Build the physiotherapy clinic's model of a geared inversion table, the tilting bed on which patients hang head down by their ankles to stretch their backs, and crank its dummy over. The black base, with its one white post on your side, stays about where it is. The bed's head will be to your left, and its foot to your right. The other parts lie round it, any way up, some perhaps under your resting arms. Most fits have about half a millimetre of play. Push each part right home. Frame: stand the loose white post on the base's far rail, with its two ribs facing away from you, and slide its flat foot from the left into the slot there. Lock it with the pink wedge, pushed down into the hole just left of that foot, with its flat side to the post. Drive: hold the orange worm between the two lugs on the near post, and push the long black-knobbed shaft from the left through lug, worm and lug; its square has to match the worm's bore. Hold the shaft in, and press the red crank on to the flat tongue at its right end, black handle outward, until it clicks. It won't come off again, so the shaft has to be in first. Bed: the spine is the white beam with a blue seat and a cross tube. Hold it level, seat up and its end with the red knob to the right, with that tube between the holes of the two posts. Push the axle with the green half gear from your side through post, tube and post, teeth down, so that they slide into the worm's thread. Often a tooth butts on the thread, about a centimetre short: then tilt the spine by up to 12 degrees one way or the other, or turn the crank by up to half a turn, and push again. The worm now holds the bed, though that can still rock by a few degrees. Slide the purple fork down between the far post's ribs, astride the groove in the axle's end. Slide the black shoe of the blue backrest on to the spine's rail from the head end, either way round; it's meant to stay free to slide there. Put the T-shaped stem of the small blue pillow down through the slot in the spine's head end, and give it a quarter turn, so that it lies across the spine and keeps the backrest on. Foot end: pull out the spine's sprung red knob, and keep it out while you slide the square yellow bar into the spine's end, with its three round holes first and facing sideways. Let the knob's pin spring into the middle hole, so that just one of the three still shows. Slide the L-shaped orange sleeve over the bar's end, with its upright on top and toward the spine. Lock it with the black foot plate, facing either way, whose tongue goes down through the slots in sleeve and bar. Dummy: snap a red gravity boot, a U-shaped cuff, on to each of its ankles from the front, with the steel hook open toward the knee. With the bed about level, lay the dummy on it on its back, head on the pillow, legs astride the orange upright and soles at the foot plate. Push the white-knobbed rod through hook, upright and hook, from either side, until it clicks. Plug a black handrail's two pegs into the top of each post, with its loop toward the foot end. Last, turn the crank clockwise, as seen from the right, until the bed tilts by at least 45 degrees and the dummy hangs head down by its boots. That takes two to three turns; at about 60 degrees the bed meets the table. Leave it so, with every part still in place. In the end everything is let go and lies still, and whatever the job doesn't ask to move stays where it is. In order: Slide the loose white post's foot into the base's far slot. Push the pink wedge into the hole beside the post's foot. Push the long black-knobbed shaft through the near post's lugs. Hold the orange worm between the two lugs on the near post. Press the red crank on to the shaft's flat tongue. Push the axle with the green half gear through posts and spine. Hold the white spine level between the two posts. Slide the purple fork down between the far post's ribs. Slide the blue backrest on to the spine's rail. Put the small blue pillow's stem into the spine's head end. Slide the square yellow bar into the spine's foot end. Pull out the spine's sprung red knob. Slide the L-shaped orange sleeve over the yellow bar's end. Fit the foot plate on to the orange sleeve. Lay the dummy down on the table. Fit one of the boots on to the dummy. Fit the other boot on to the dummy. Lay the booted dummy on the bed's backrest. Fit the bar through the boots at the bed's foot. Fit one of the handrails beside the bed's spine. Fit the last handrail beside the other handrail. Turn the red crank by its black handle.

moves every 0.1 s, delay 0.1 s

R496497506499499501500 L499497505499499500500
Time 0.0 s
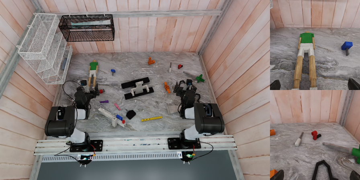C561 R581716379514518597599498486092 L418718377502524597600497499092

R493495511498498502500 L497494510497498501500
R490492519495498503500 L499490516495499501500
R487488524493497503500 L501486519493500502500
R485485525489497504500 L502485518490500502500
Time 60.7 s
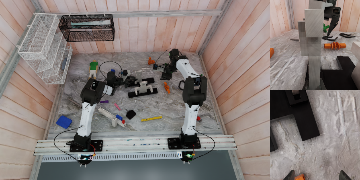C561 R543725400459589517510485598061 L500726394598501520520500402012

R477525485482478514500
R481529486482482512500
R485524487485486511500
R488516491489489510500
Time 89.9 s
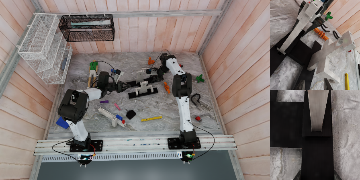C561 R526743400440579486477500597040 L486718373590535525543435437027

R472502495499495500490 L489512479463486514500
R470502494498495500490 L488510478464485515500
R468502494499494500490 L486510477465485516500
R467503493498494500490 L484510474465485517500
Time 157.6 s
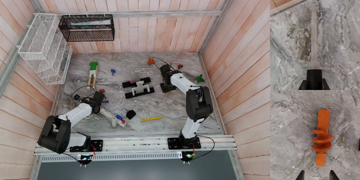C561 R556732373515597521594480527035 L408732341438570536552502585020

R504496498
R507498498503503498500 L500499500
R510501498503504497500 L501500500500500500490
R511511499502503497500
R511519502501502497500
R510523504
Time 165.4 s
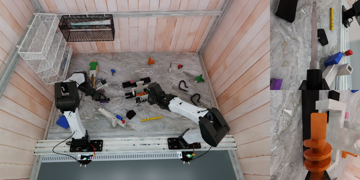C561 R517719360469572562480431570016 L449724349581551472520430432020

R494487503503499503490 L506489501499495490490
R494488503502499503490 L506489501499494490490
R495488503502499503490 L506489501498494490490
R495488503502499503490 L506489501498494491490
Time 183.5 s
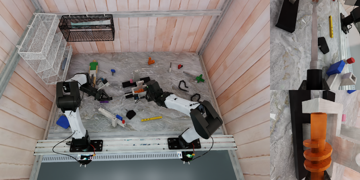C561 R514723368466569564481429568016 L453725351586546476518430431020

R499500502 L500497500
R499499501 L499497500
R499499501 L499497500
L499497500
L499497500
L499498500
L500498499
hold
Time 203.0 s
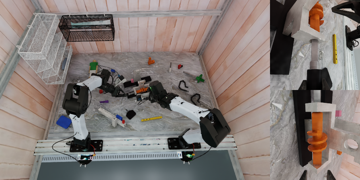C561 R519716363470570565480428567027 L481724358586548481523432430020

L505501503
L505501502
L505501502
L505501502
L505501502
L505501502
L505501502
L504501502
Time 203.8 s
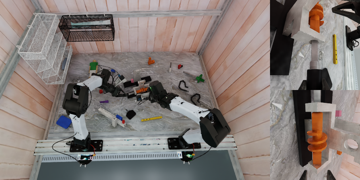C561 R519716363470570565480428567027 L481724358585549481523432430020

L503501501
hold
hold
hold
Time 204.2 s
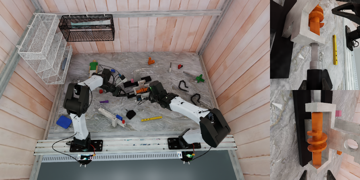C561 R519716363470570565480428567027 L482724359585548480522432430020

L502501501
L504501501
L506501502
L507501501
L508501501
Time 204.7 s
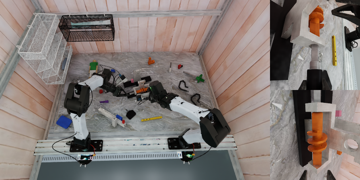C561 R519716363470570565480428567027 L483724359586547480521431431020

L509501501
L507501501
L505501501
L504501500
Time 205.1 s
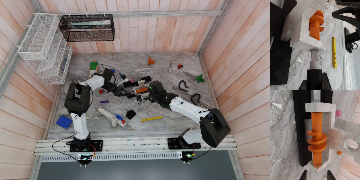C561 R519716363470570565480428567027 L484724359586547480522431431020

L503501500
L503501500
L503501500
L503501500
L503501500
L502501500
L502501500
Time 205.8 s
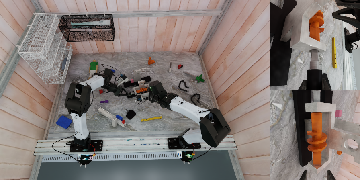C561 R519716363470570565480428567027 L485724359586547480522431431020

hold
hold
hold
L503500500500500499490
L505500501
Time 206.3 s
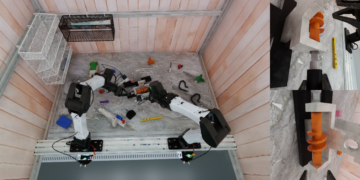C561 R519716363470570565480428567027 L485724360586547480521431431020

L507500502
L508500502
L509500502
L508500502
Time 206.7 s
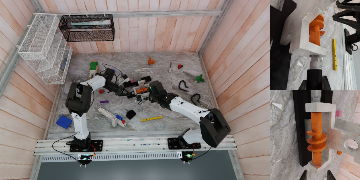C561 R519716363470570565480428567027 L487724360586546480521430431020

L509500502
L508500502
L506500502
L504500501
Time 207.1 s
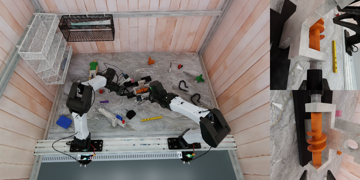C561 R519716363470570565480428567027 L488724361586546480521430432020

L503500501
L503500501
L503500501
L503500501
L503500501
L503500501
L503500501
L503500501
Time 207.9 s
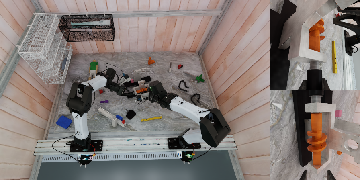C561 R519716363470570565480429567027 L489724361586546480522430432020

L502500501
L502500501
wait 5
L502500501
L503500501500500499490
L504500501499499498490
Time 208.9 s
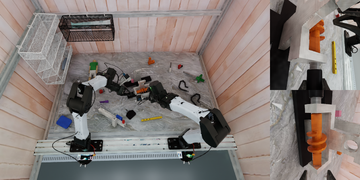C561 R519716363470570565480429567027 L489724361586546480522430432020

L505500501498499498490
L505501501
L504501501501500499490
L502501501
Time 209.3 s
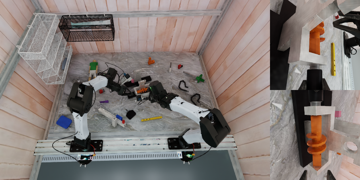C561 R519716363470570565480429567027 L491724361587545480522428434020

L502501501503500500490
L502501501504500500490
L502501501505501500490
L500501501504501500490
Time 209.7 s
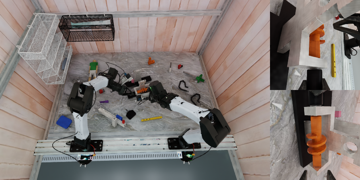C561 R519716363470570565480429567027 L492724361587545480522428434020

L499501500504501500490
L499501500504501500490
L499501500504501500490
L499501500504501500490
L499501500504501500490
L499501500504501500490
L499501500504500500490
L499501500503500500490
L499501500503500500490
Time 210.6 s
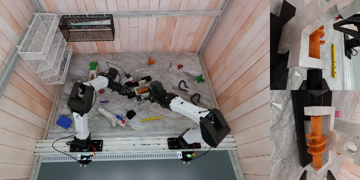C561 R519716363470570565480429567027 L492724361587545480522429433020

hold
hold
hold
hold
hold
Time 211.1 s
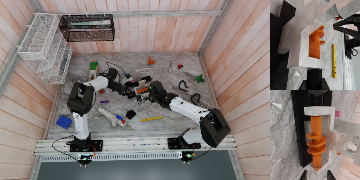C561 R519716363470570565480429567027 L492724361587545481522429433020

hold
hold
hold
R508489509503505501500
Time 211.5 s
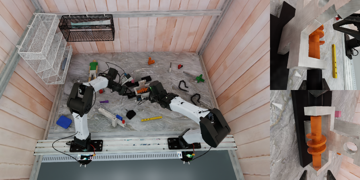C561 R519716363470570565480429567027 L492724361587545481522430432020

R516478518507510502500
R521463525511514505500
R525449530516517508500
R530434533519521512500 L499501500504500502490
R535427534521525514500 L500502500508499504490
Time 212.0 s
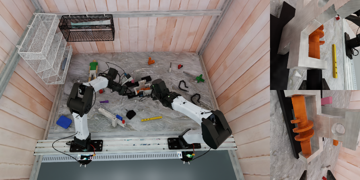C561 R525710368476565573490424564027 L492724361587546482522430432020

R541426533521528518500 L501502501514499506490
R545429530520530520500 L501502501518498507490
R548436527519530523500 L501502501520498507490
R548439525518530525500 L501502502521499507490
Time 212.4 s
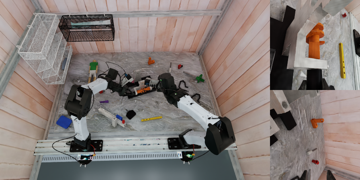C561 R538694377489549586516415550027 L492724361584553490526444421020

R545450524517530527505 L501502502520499507490
R542458524515529529505 L501502501519499507490
R540465524515528531500 L501502502520499507490
R539470525514527532500 L501502502520499507490
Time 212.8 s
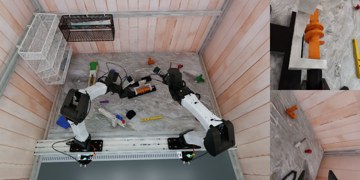C561 R552684383506539592548418531031 L492724362580560504530468410020

R537477526513526533500 L501501502520499507490
R535481526513525534500 L501501502520499507490
R531487528513523535500 L501501502517499506490
R527492530512521536500 L501501502515499505490
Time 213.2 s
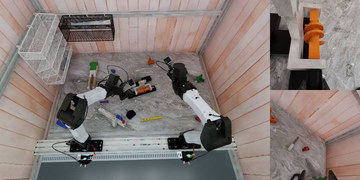C561 R563682390519536591575435510031 L492724362575564519531492405020

R526501531510521536505 L501501501508499503490
R526507531507521536505 L501501501503499502490
R525512532507522536500
R524517533506523536500
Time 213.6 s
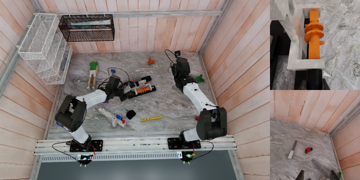C561 R572686399528540587592462488035 L492724362572564526531504405020

R523525534504524535500 L501502501
R522531535502524534500
R522537535500525532500
R521542534498526531500
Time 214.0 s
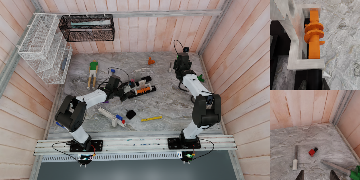C561 R580696410534550580593492465035 L492724362572564526531504405020

R520544530496527526500
R519546527495528522500
R515546521492527517500
R514545517490526513500
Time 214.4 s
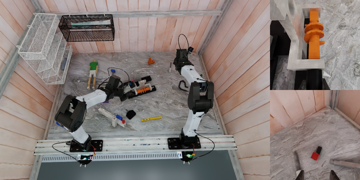C561 R584710421538563568581512443035 L492724362572564526531504405020

R507541512488523508500
R500539507487520503500
R498533501486516499500
R499529496486514496500
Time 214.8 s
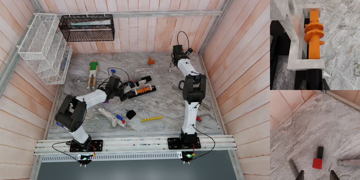C561 R586722428544573553567514427035 L492724362572564526531504405020

R498522492486511494500
R499517490487509493500
R501513489488507492500
R501511489489505492500
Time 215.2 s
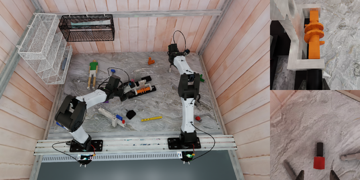C561 R584728429549577542560505420035 L492724362572564526531504405020

R499507492493503495500
R496503495496500498500
R497502497
R498501498
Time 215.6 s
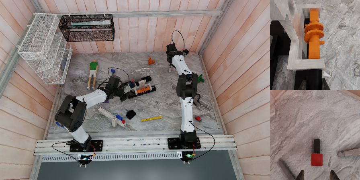C561 R583729428551578537558500419035 L492724362572564526531504405020

R498501498
R498501498
R498501498
R498501498
R498501498
R498501498
R499501498
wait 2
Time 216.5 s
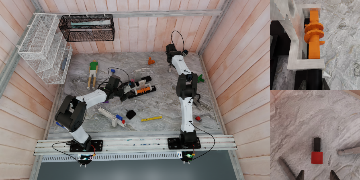C561 R582729427551578537559500419036 L492724362572564526531504405020

hold
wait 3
R507504503500501498500 L501501500499499500490
R511508505 L501500500500500500490
R514515508
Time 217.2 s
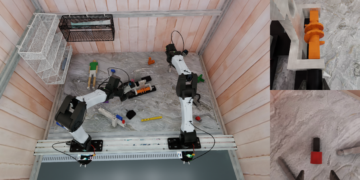C561 R583729427552577536559499419036 L492724362572564526531504405020

R515521510500501500500
R516521512
R518519512
R514511510
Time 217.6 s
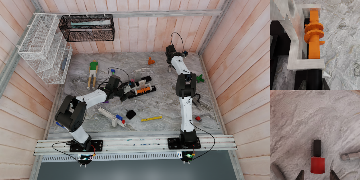C561 R585735429553578535558497419036 L492724362572564526531504405020

R508504508
R504501507
R503500506
R503501505
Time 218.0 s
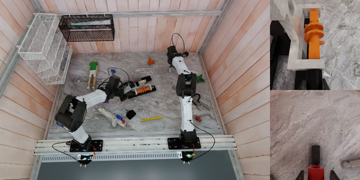C561 R587737430553577535558497418036 L492724362572564526531504405020

R503501504
R503501504
R503502504
R503502504
R503502504
R503502504
R503501504
R503501504
R503501504
R504503505501499502500
R506504506501499503500
R505504506501499503500
R504505505
R501504502500500502465
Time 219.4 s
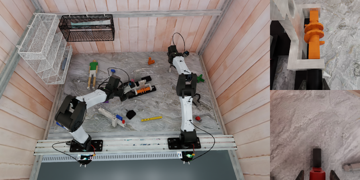C561 R588736431553577536558498418036 L492724362572564526531504405020

R498503500500500501465
R498503500500500501482
R499503499500500501482
R501503499500500501482
R501503499
R500503499
R500503499
R500503499
R500503499
R500503499
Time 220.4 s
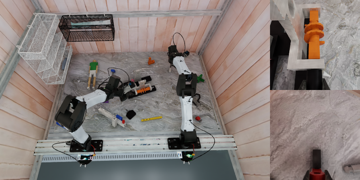C561 R588736431553577536558499418019 L492724362572564526531504405020

R499503499
R499503498
R498503498
R498503497
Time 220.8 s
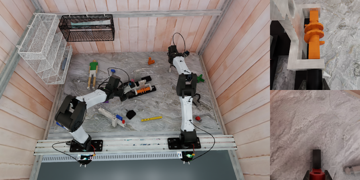C561 R588736432553576537558499418019 L492724362572564526531504405020

R491494495
R484484493499499503490
R483469489500500502490
R482454486501501500490
R482453483504501503490
R485453483509501505490
